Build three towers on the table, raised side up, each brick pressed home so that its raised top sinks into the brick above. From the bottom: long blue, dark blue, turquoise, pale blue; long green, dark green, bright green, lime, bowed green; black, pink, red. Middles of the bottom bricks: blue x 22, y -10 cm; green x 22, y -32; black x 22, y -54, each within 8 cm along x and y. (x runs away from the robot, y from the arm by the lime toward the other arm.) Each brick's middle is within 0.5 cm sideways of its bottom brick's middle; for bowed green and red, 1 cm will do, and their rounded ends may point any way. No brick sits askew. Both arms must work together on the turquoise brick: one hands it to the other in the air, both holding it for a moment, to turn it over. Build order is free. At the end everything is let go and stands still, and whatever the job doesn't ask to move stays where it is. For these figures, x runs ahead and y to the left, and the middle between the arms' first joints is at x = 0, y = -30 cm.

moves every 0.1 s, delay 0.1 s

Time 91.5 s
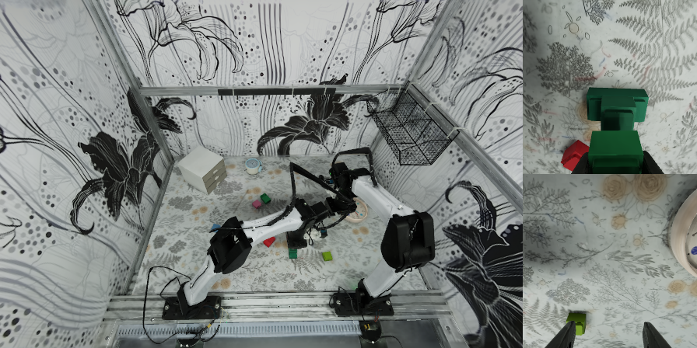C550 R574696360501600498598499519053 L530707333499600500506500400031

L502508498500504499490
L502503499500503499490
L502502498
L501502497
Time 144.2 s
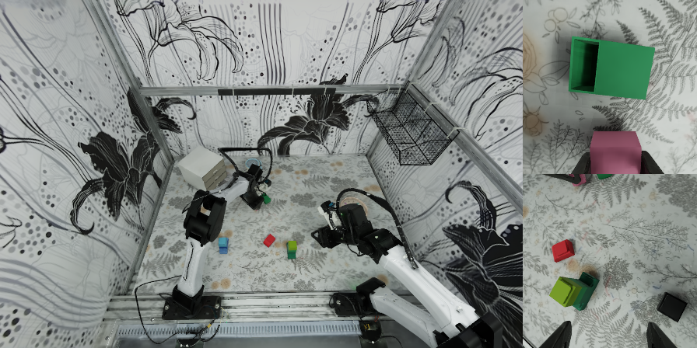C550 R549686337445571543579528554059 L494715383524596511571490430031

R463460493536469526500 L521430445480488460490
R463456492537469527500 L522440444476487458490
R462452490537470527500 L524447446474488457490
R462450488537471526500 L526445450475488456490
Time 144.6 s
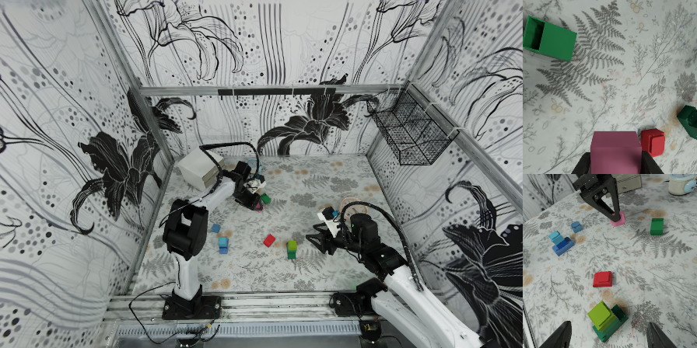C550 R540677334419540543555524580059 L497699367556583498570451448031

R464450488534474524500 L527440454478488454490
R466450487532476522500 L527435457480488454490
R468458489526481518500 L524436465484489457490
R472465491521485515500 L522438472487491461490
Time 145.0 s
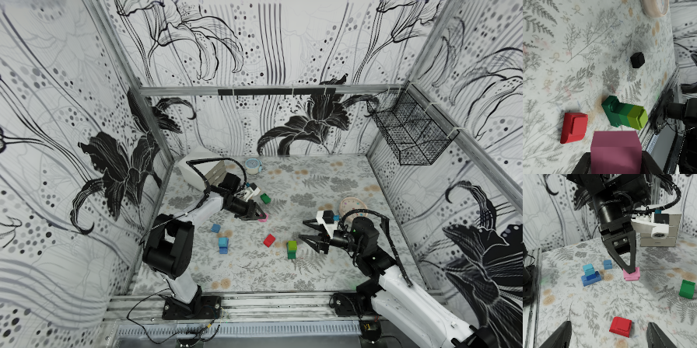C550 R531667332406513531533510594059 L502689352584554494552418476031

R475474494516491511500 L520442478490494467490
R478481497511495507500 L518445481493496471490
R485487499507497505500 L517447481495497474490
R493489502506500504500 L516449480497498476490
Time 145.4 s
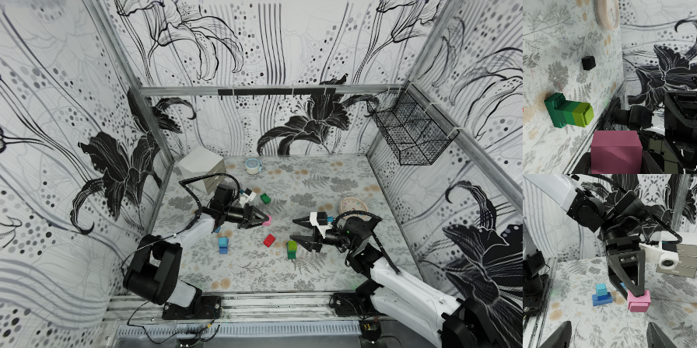C550 R524665330403506522523505597059 L505680345595531499530405494031

R498488503505501504500 L515449479498498478490
R498489502505501503500 L514449479499497479490
R498491501504500503500 L515450479500497480490
R498491500503500503500 L517451480500496481490
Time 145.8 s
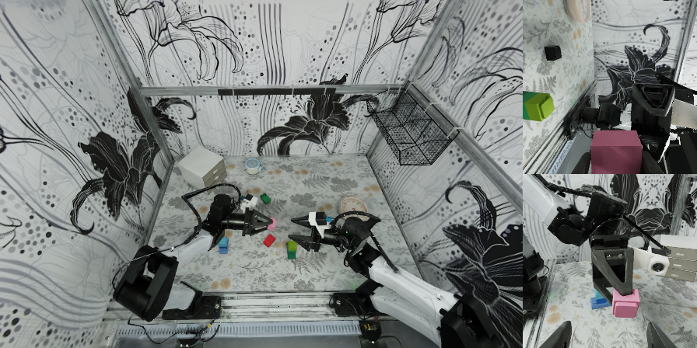C550 R523664331403505524524503597059 L509673338599515500515401504031

R498491500503500503500 L519458487503496485490
R498492500503500502500 L519465492504496489490
R498493500503500502500 L512472498506496492490
R498493500503499502500 L506477501506497494490
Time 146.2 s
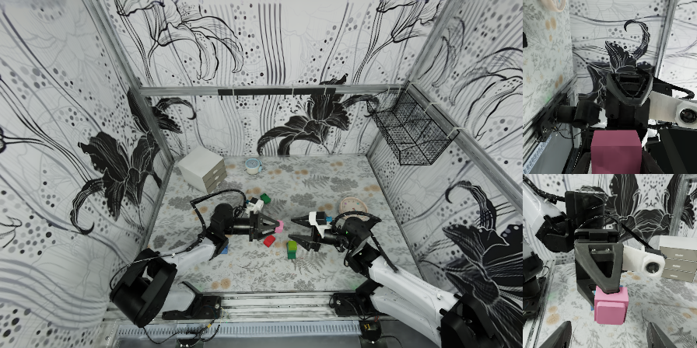C550 R523664331403504524524503597059 L515667333600506500506400507031

R498492500503499502500 L502480502506497495490
R498492499503499502500 L501481501506498495490
R498492500503499502500 L501481500507499495490
R498493500503499502500 L501481499507500495490
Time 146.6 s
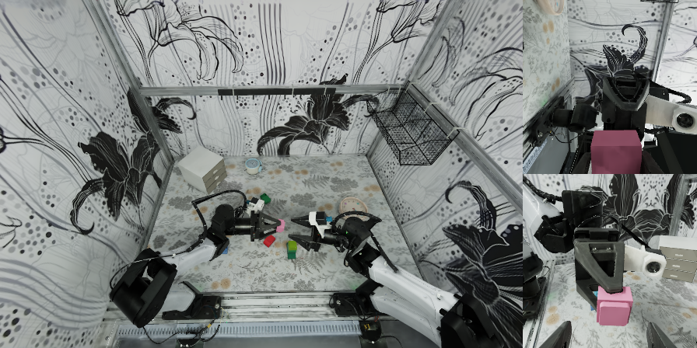C550 R523664331403504524524503597059 L515667334600506502506400508031

R498493500503499502500 L501482498507500496490
R498493500503500502500 L501483498507500496490
R498492500503500502500 L501483499507500496490
R498492500503499502500 L501483499507500496490
R498493499503499502500 L501483499507500496490
R498492499503499502500 L501483499507500496490
R498492500503499502500 L501483499507500496490
R498492500503499502500 L501483499507500496490
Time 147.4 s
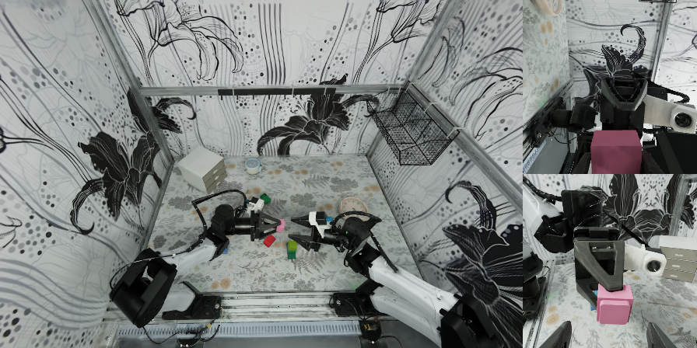C550 R523664331403504524524503597059 L515666334600505503505400508031

R498493499503499502500 L501485499506500497490
R498493500503499502500 L501488499505500498490
R498492500503499502500 L502491500504500498490
R498493500503499502500 L502493500503500499490
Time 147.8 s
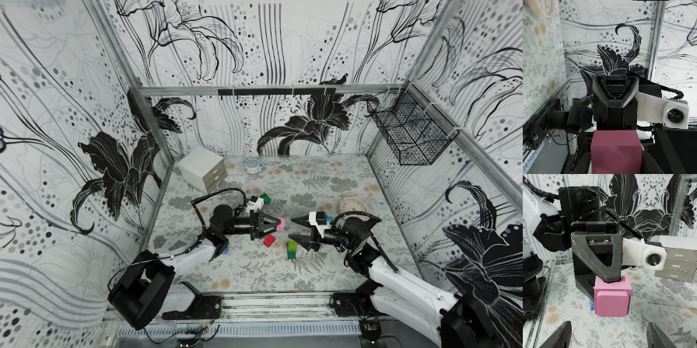C550 R523664331403504524524503597059 L515664334600503503503400504031

R498493500503500502500 L502494500
R498492500503500502500 L502494500
R498493500503499502500 L502494501
R498493499503499502500 L502494500
R498493499503499502500 L502494501
R498493500503499502500 L502495500
R498493499503499502500 L502495500
R496493501503499503500 L502495500
R494494504502498504500 L501495501
R489495505502498504500 L501495501
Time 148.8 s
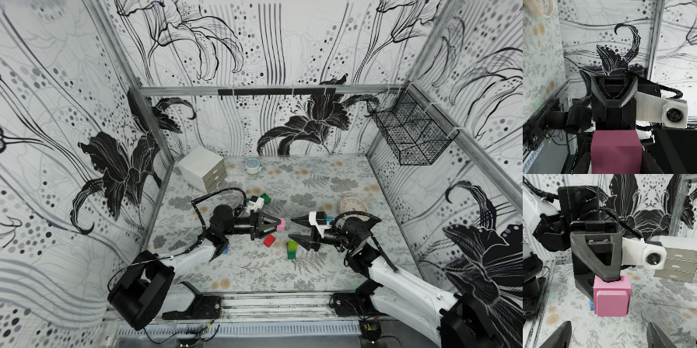C550 R523664331403504524524503597059 L515663334600503503503400504031

R485493505502498505500 L501495500
R483490504503498505500 L501496500
R482484504505499505500 L501496500
R485483505506500505500 L501497500
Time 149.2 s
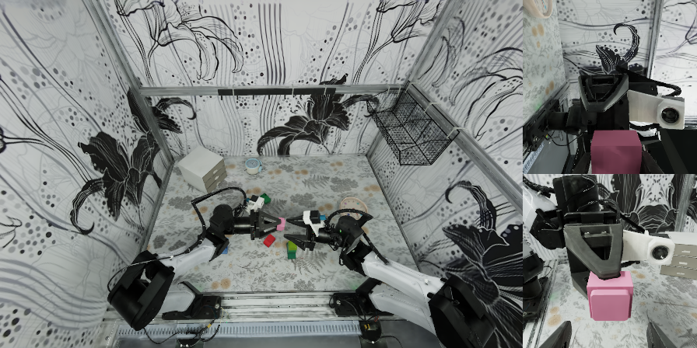C550 R519667332402505521522506597059 L515663334600503503502400503031

R488484504505501504500 L501497500
R492487504505501504500 L501497500
R493489504504501503500 L501497500
R495490503504501503500 L501496500
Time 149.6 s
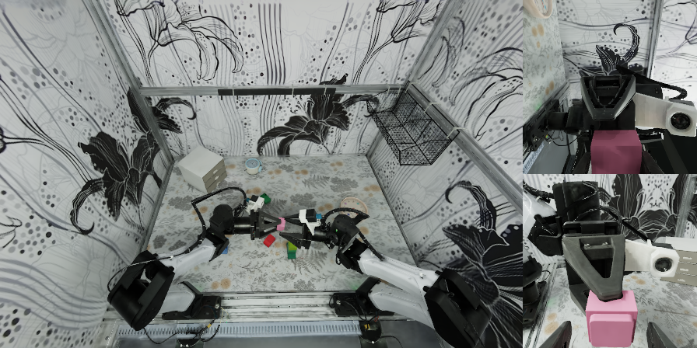C550 R516665333402503522522505597059 L515663334600503503502400503031

R496490502503500503500 L501497500
R497490501504500503500 L500498501
R497491501504500503500
R497490501503500503500
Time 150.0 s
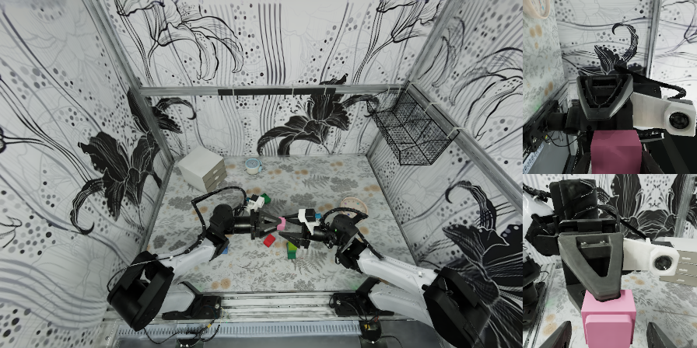C550 R516665333403503522522505597059 L516662334600502503502400502031

R497491501503500503500
R497491501503500503500
R497491501503500503500
R497491501503500503500
R497492501503500503500
R496492501503499503500
R497492500503500502500
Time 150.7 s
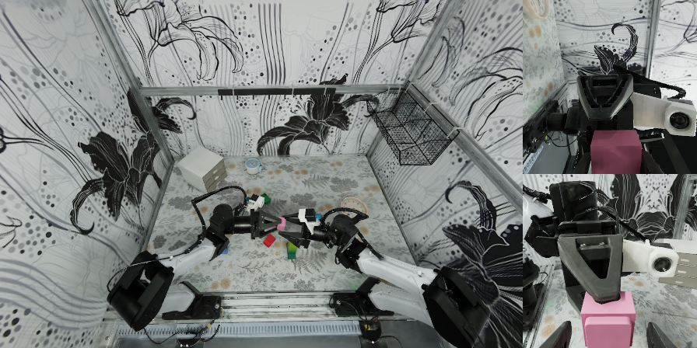C550 R516664334403502523523504597059 L516662334600502503502400501031

R498493500
R498493500
R499493500
R499493500
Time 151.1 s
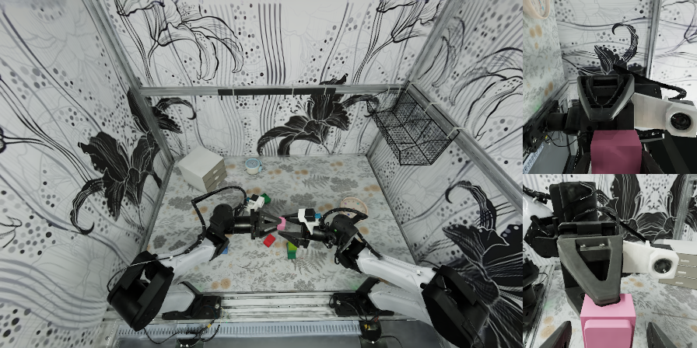C550 R515664334403502523523504597059 L516662334600502503502400502031

R499493500
R499493500
R499493500
R499493500
R499494500
R499496499
R499498499
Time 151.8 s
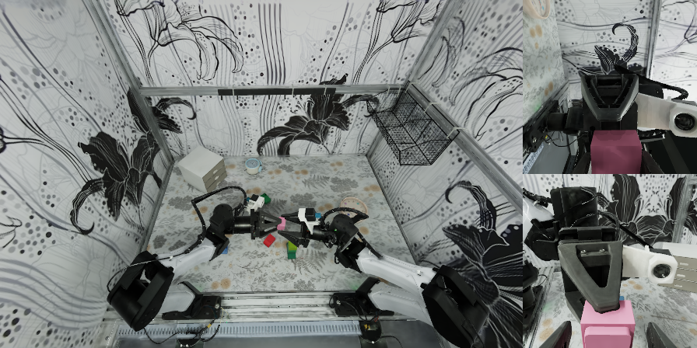C550 R515663334403501523523503597059 L516662334600502503502400502031

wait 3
R500498500
R501497500501499501500
R501497500
R501496500
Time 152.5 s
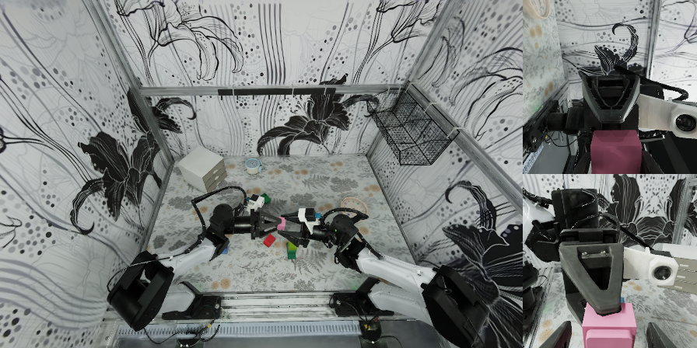C550 R515663334403500523523502597059 L516662334600502503502400502031

R501497500
R501498500
hold
hold
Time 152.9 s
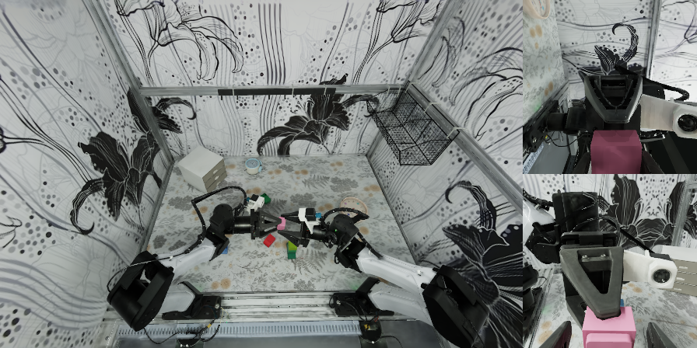C550 R515662334403500523523502597059 L516662334600502503502400502031

R501499500500499500460
R501500500500499500460
R500500499500499500460
R500500499500498500470
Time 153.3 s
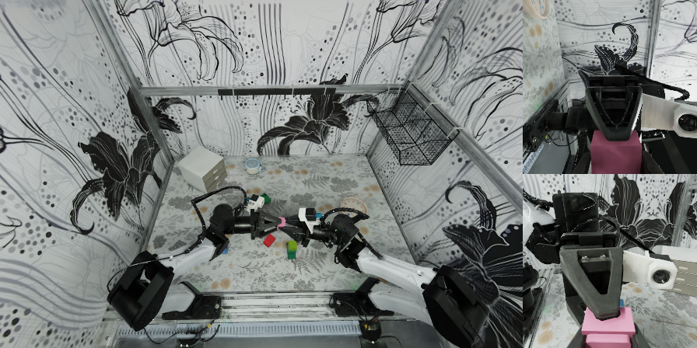C550 R515662334403499523523502597031 L516662334600502502502400502031

R500500499500498500470
R500500499500498500470
hold
hold
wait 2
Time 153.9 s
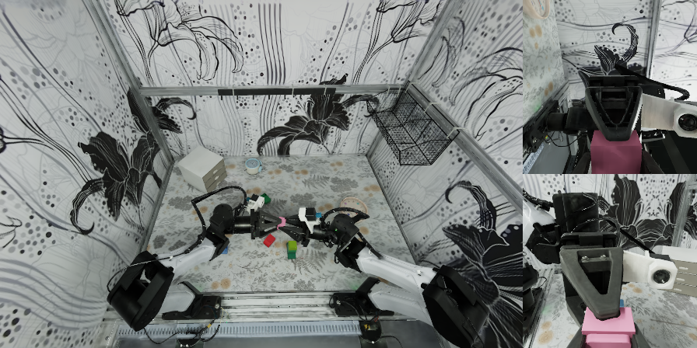C550 R515662334402499522522502598031 L516662334600502503502400502031

hold
hold
R500500498
R500500498
R500500498
R500501498
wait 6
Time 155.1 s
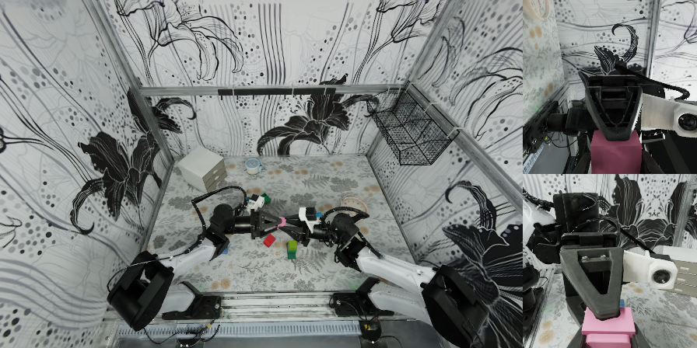C550 R515662334402499522521502598031 L516662334600502503502400502031

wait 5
L500500499500500500518
L500500499500500500518
L500500500500500500516
R501501504499503499490
R501503506498504499490
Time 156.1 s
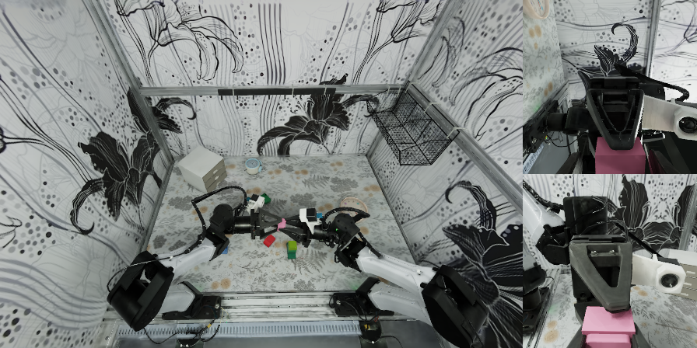C550 R515661332402498518518501598031 L516662334600502503502400501047

R501503506498505499490
R501504506498505499490
R501504506498505499490
R510505504498504499490 L491501500
R519505503498504499490 L482501500
R528511502497504494490 L469504500500500502500
R532518504496503490490 L460507499500501504500
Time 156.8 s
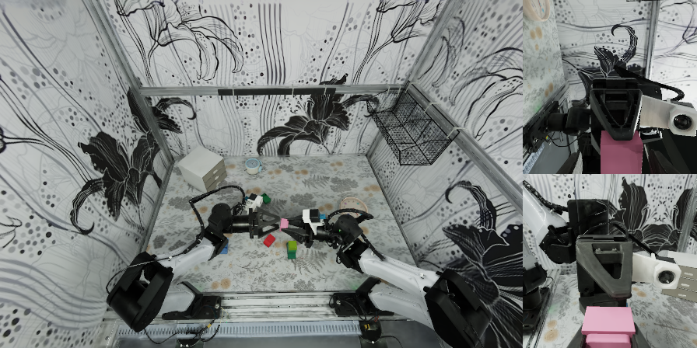C550 R519660332402497519519499598031 L512661335600502504502400501047

R529529505494501484490 L463512497500503507500
R526539506491499479490 L470517496500505510500
R521542506490498476490 L478521495499506512500
R519536505492497476490 L481519497500506512500
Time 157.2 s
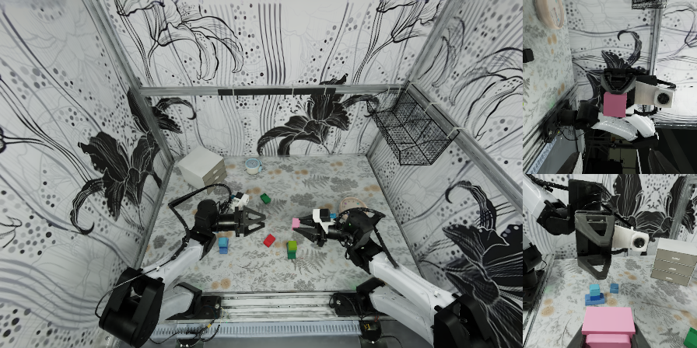C550 R529665335403511521520497598031 L501664337599509505509400501047

R519534503492497475490 L483515498502505511500
R521538502491497474490 L484516497502505511500
R524542502490497470490 L484518496501505512500
R526545500490497466490 L483520496500505513500
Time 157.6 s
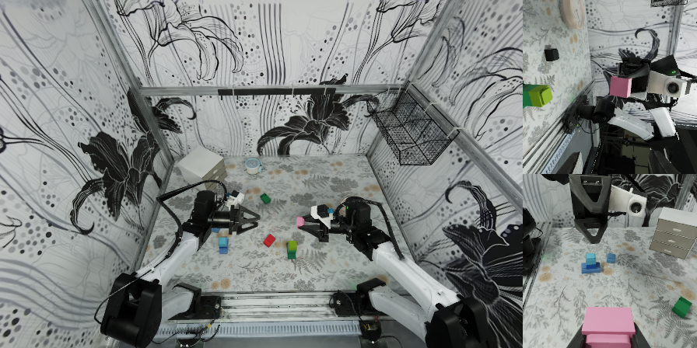C550 R533671338407532518517495598031 L496667339598520503520402498047

R531549499490496460490 L480524497500505515500
R537553499490496454490 L478526497500506517500
R544556499490496450490 L471533499501507525500
R548556497490496447490 L464539501502507532500
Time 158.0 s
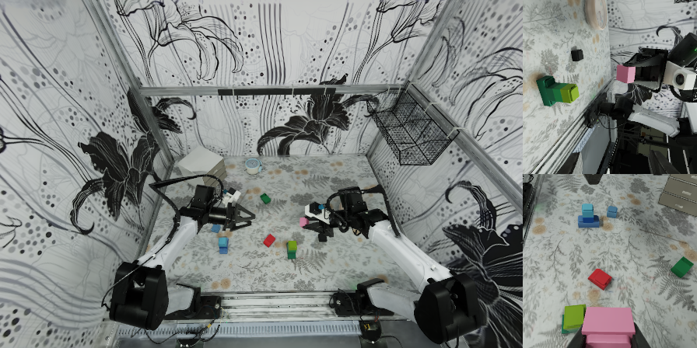C550 R540682343423563513511493599031 L490672343594535501535407495047

R551555495489495446490 L457544501503509539500
R554553496489495445490 L452548499502510544500
R555551496490494448490 L449548500502511547500
R556548497491495450490 L446548502502510549500
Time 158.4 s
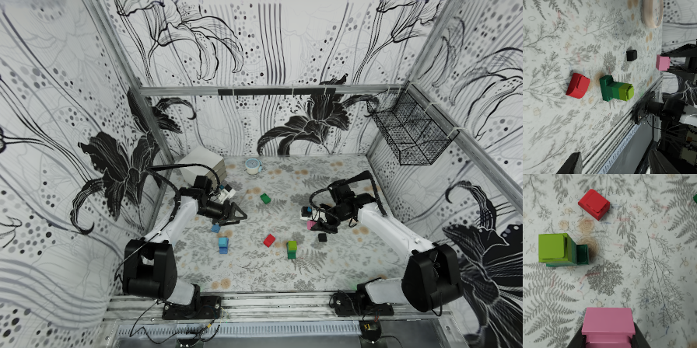C550 R550697347459591506505495600031 L479684348573568499567427487047

R552544497492496457490 L442549505502509550500
R546540498493496463490 L440549508502509550500
R535532496495497473490 L438548510502508548500
R525525494496497482490 L439546512502508545500
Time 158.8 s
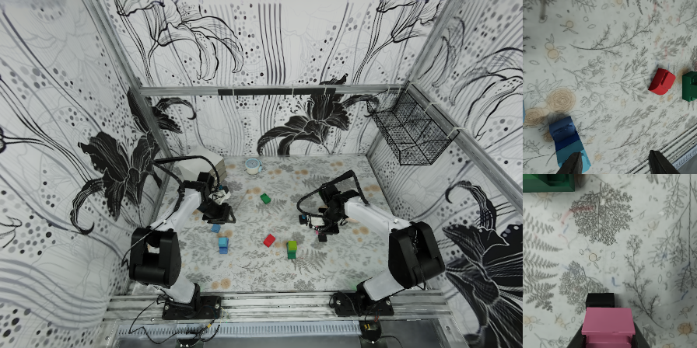C550 R560709349488599502502498600031 L465697352541591499589460480047

R517516491496498488490 L446542512503507538500
R513511488495498490490 L453540511502506531500
R512507487495498492490 L467535504500504521500
R511506486494498492490 L478531499499503513500
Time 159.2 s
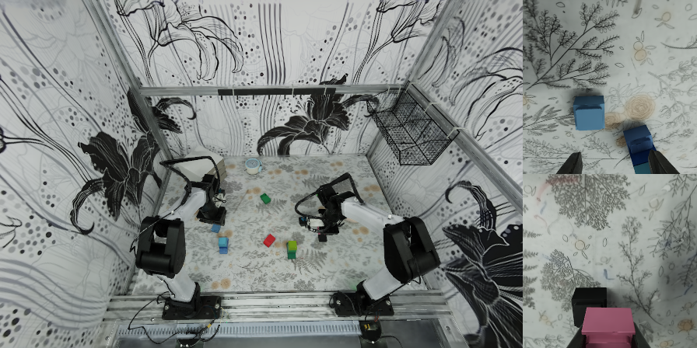C550 R562712351494600504501496600031 L450710357506600501597495474047

R512506485493498492490 L487520496498502508500
R511506485493499492490 L491512494498502505500
R511505485493499493490 L494508493497501504500
R511505485493499493490 L494507491496501503500
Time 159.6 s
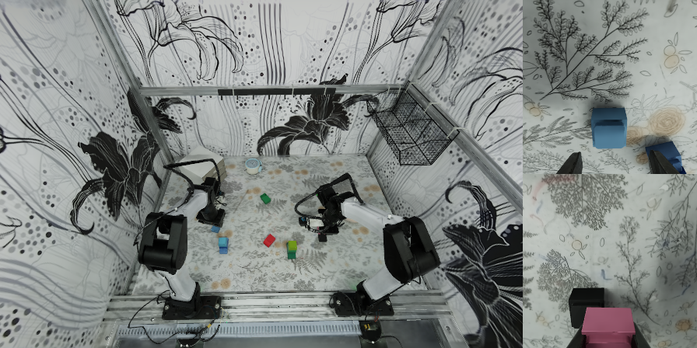C550 R562713351494600505501495600031 L448713359502600504596499473047

R511505484493499493490 L495507489495501503500
R511505484493499493490 L495507488495501503500
R511506484493499493490 L495507488495501503500
R511505484493499493490 L495507488495501503500
R511506484493499493490 L495507488495501503500
R511505484493499493490 L495507488494501503500
R511505484493499493490 L495507487494501503500
R511505484493499493490 L495507487494501503500
R511505484493499493490 L495507487495501503500
R511506484492499493490 L495507487495501503500
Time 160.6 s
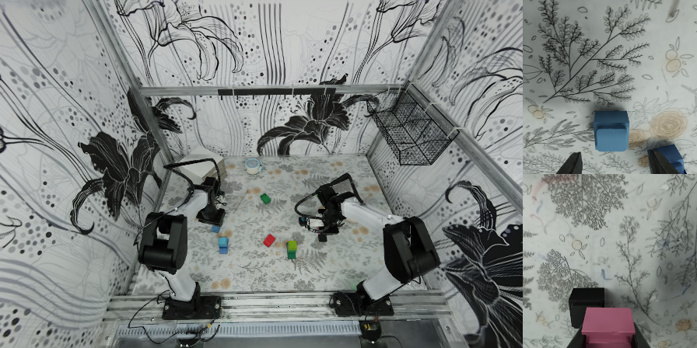C550 R563713351495600505501495600031 L448713359501600504596500473047

R510505485493499493490 L495507487494501503500
R508504486494499494490 L495506488494501502500
R506503488495499496490 L495506488495501502500
R506503488495499496490 L496506488495501502500
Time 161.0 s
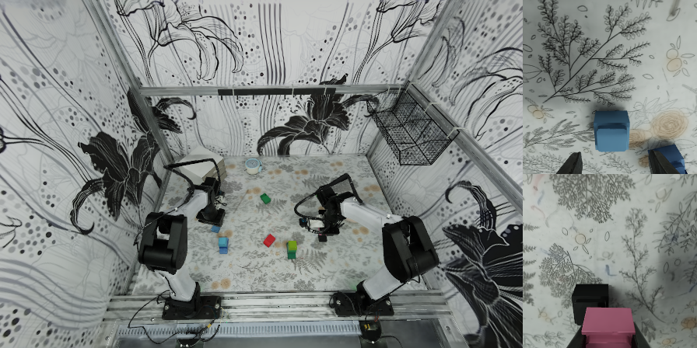C550 R564713350498600503500497600031 L448714359501600504596500473047

R506502489495499496490 L496506488495501503500
R506502489495499497490 L496506488495501503500
R505502489495499497490 L495506488495500502500
R505502489495499497490 L495506488495500502500
R505502489495499497490 L496506488495500502500
R505502489495499497490 L496506488495501503500
R505502490495499497490 L496506488495501503500
R505503488495499497490 L495506489495500502500
R504504487495499497490 L496506490495500502500
R504505486495500497490 L496507492495500502500
R503506487496500497490 L496509493495500502500
R503504490496500497490 L496512494495499503500
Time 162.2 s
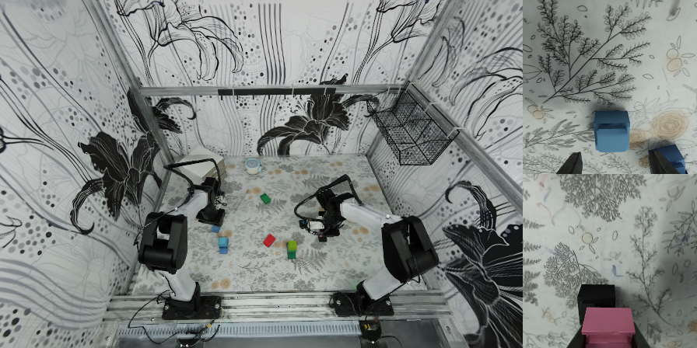C550 R564715348499600501499499600031 L448714359501600503596500473047

R503503492497500498490 L496513494495500502500
R503502494498500498490 L497515494496500502500
R503502494497500498490 L496517493496500502500
R504501494497500498490 L497519491496500502500
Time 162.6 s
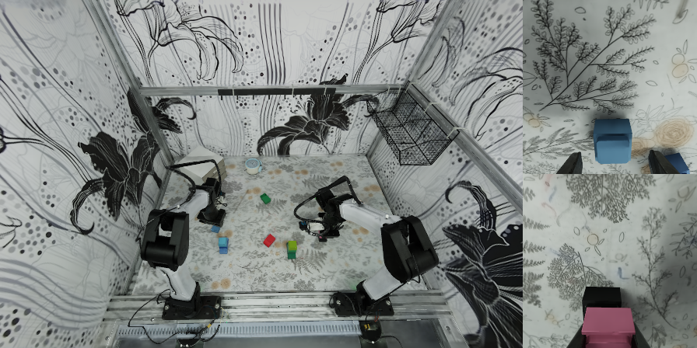C550 R564715347499600501499499600031 L448716360501600503596500473047

R503501494497500498490 L496521489495499502500
R503501494497500498490 L496519488495499502500
R503501494497501498490 L495516489495500502500
R503501494497501498490 L496512489495500503500
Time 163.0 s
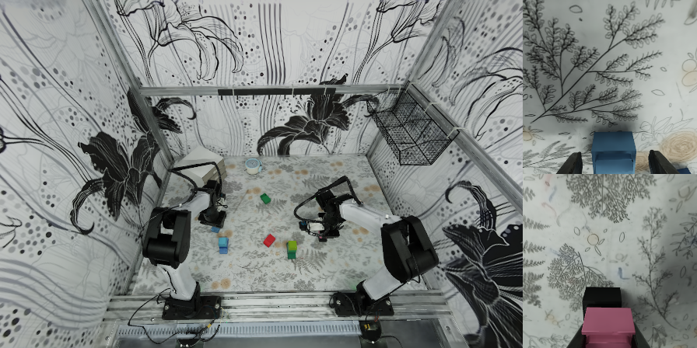C550 R564715347499600501499499600031 L448720360501600503596500473047

R503501494497500498490 L496510489495500503500
R503501494497500498490 L496508488495499503500
R503501494497500498490 L495508488495499502500
R503501494497500498490 L495508487495499502500
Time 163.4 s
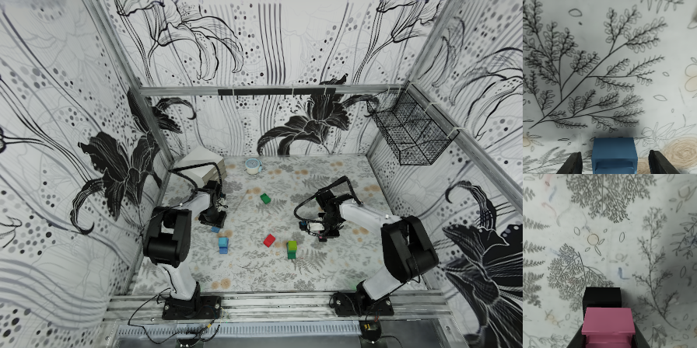C550 R564715347499600501499499600031 L448721361501600504596500473047

R503501494497500498490 L495508487494499502500
R503501494497500498490 L496508486494500502500
R503501495498500498490 L496507487494500503500
R503500496 L496507487494500503500
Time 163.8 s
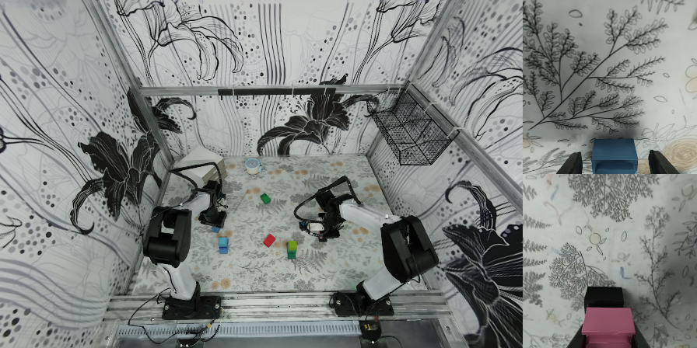C550 R564715347500600500499500600031 L448721361501600504596500473047

R502500497 L495507487494499503500
R501500498 L495507487494499502500
R501500498 L495507487495499502500
R501500498 L495507487494499502500
R501500498 L496507487494500503500
R501500498 L496507487494500503500
R501500498 L496507487494500503500
L495506487495499502500
L495506487495499502500
L496506488495499502500
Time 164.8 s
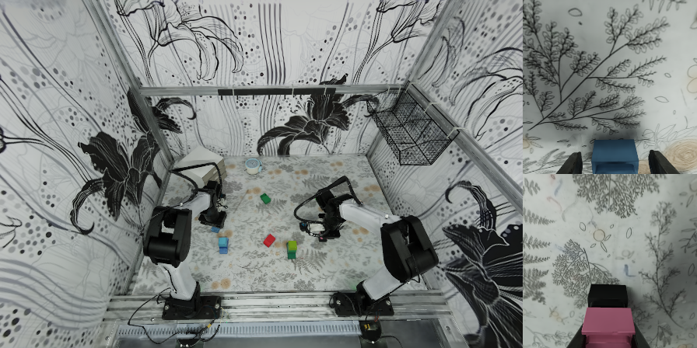C550 R565715346501600499499501600031 L448722361501600504596500473047

L496505489495500502500
L496505490496500502500
L496505490496499502500
L496505490496499502500
L496505490496500502500
L496505490496499502500
R500501500500502500490 L496505490496499502500
R500503500 L496505489496499502500
R500504500 L496505489496499502500
R499504501 L496505489496499502500
